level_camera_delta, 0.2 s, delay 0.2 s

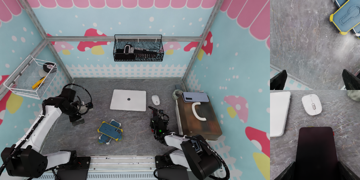R 179 854 395, 9 62 78, 99 2 -13, 75. L -350 719 361, 9 97 23, 42 17 -89, 100. Camera 896, 0 78 63, 100 -1 0

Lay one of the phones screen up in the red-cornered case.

R501504496499500499489 L500500500500500500501
